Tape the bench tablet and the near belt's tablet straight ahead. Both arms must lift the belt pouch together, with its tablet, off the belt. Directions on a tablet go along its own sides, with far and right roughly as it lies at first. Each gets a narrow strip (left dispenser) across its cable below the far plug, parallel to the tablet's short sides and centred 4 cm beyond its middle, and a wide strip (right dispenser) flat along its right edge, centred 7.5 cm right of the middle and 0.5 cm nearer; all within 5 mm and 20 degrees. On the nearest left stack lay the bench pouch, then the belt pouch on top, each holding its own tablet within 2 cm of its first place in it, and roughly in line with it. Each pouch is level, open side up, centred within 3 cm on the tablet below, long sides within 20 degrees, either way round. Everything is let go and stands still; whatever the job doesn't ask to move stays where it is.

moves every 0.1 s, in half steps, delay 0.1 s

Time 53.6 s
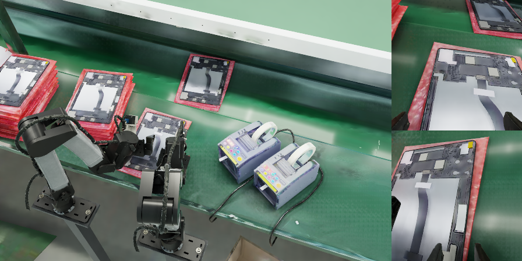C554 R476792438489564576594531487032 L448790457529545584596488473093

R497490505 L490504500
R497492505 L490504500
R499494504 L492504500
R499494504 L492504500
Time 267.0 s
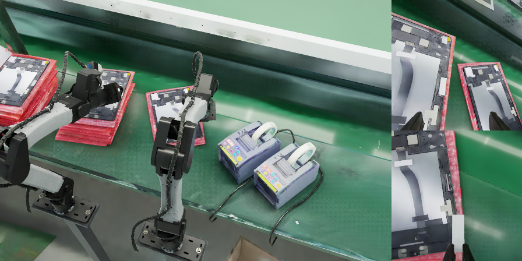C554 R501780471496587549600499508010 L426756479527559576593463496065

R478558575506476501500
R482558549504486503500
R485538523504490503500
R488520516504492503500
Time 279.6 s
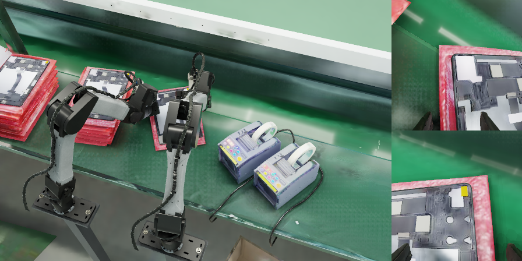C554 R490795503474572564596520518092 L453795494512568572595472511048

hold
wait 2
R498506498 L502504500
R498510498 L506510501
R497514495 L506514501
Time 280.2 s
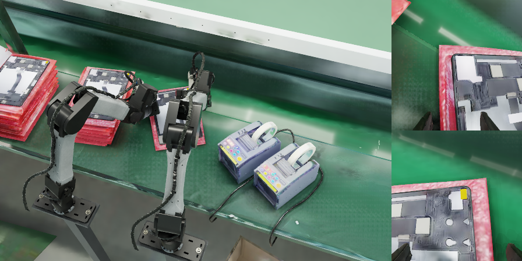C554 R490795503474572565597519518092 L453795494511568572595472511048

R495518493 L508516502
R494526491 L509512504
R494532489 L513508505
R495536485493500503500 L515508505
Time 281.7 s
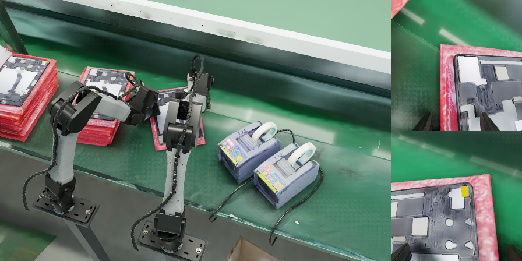C554 R489798503474571565597519518092 L453798495510567573595472512048

R499506494 L509508496
R499506494 L509508496
R499506494 L509508496
R499506494 L509508496
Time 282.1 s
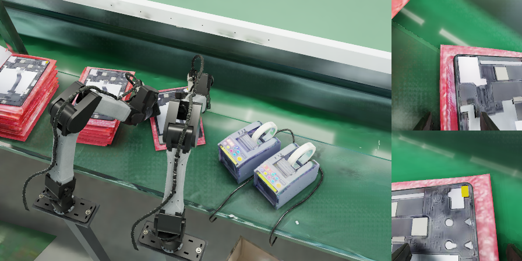C554 R489798503474571565597519518092 L453798495510567573595472512048

R499506494 L509510496
R499506494 L509508496
R499506494 L509508498
R499506494 L509508496
R499506494 L509508498
R491504494 L515506499
R483504494 L520504500
R477502493 L524502503
R471502492 L526500503
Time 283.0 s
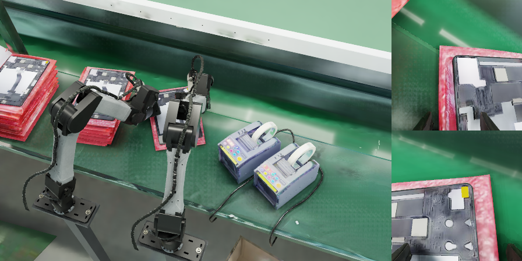C554 R489798504474571566597519518092 L454798496510567573595472512048

R473502490 L522502501
R478502487494500501500 L519502498
R484502487494500501500 L515502497
R489502485492500500500 L515502497
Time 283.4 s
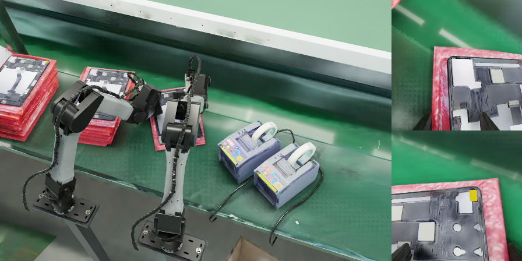C554 R487798504474570567597518519092 L455798497510567573595472513048

R489502485492500500500 L515500497
R489502485492500500500 L515502497
R489502485492500500500 L515502497
R489502485492500500500 L513502497
R489502485492500500500 L515502497
R489502485491500502500 L513502497
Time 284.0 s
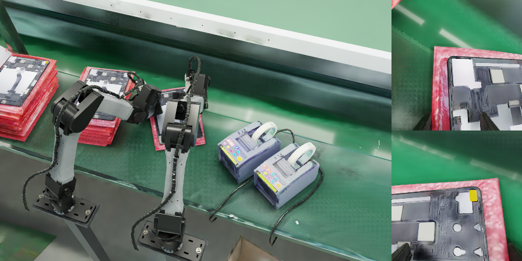C554 R487798504474570567597518518092 L455798497510567573595472513048

R490500488493500503500 L515502497
R496500491 L513502497
R497500493 L513502497
R497500493 L515502497
R497500493 L513502497
R497500493 L513502497
R497500493 L513502497
R497500493 L513502497
R497500493 L515502497
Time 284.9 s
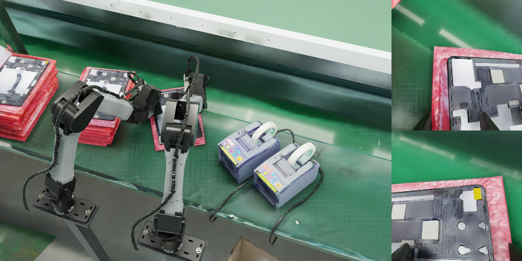C554 R486798503474571566597518518092 L455798497510567573595472513048

R497500495 L513500497
L511500498
L509502496
L509502498
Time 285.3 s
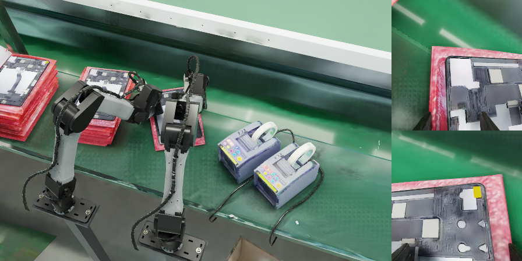C554 R486798503474572565597519518093 L455798497509568573595473513048

L509500498
L509502496
L509502498
L509500498
L509500498
L509500496
L509502498
R471506490496494507500 L510506490498508491493
R446514483491488514500 L512512484495512487493
R431514479490482518500 L512514482493514482492
R415512476489478522500 L517516479492516478495
R418500481493478525500 L523514476490518478500
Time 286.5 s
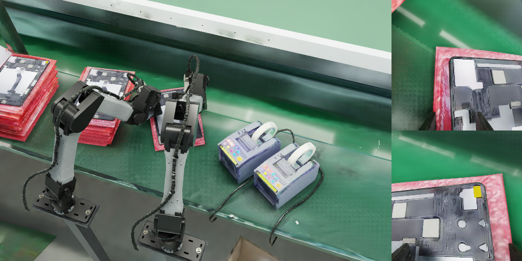C554 R486798503474572565597519517093 L454798496510566574595472513038

R421490488494478527500 L525514477490518480500
R416474491497474536500 L527514477490516481500
R411458494499472545500 L529514478489516483500
R411438496500470559500 L531512478489516483500
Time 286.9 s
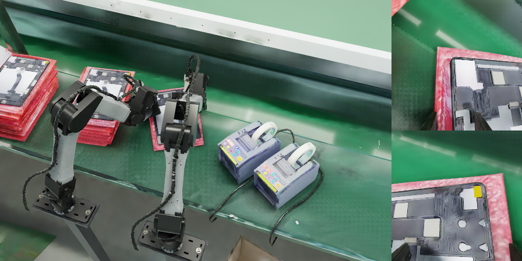C554 R485797502472572564596523516093 L453798497512565575594468513037

R412422500502468570500 L536510477489518483500
R418414503502466576495 L542508476490518481507
R419412506506466581495 L546506477490520480507
R431424508506466581486 L548506475490520480509
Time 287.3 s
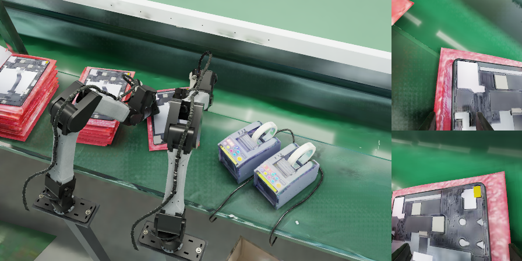C554 R486792501458568560589544512091 L453797497512565575593467513042

R442434504502468578488 L550506474488520477506
R448440505502470576482 L548506473488520477509
R454442505503472572487 L547506473489518475506
R460442506504474568480 L547506473489518475508
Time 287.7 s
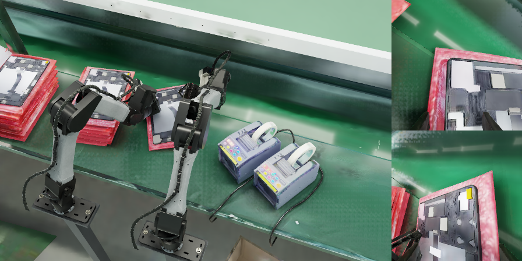C554 R488788502440556557573568509071 L454797498514564576592464513053

R469444510507476565485 L545506473489518475506
R481450512509480555479 L543508472488518477508
R504452519513486546486 L539508471488518479505
R519448528521490535480 L537510471488518479507
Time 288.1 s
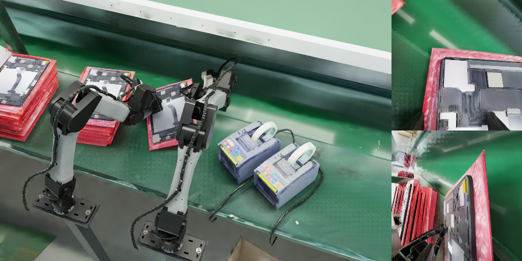C554 R485786500423540550548587505044 L455796498517563576590459513063

R528444534529492527486 L535510470488518481500
R526454532530494523481 L531512470488518481500
R526462530531496519487 L527514469487516483500
R519464526529496516488 L525514468487516485500
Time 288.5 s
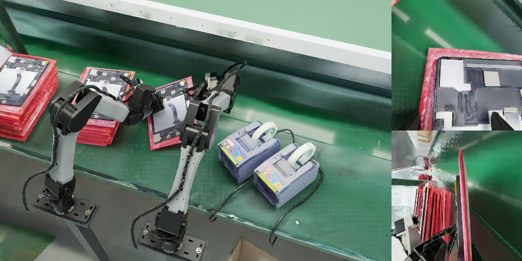C554 R486784501417527549532595501019 L456795498521561576588455513069

R516466522530494514494 L523516468488516489500
R505466517531492510500 L525516468488518491500
R497464514529492510500 L525516468488518491500
R488464510527490506500 L525514468488518491500
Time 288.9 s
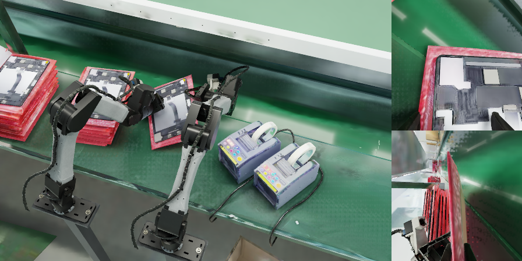C554 R487785502416521550524597500012 L457795498522561576587453512069

R480464508528488502500 L525514468488518491500
R476462507527488499500 L525514468488518491500
R472464506527488499500 L525514468488518491500
R472464506525488499500 L525514468488518491500
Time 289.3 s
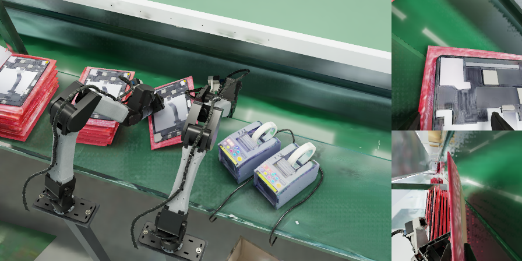C554 R487786502416519551521598499012 L457795498522561576587452512069

R473462504525486497500 L525514468488516491500
R474462507524488495500 L527514471489516494500
R476464507522488492500 L526514473489516494500
R497474516521496486488 L521518476489514496500
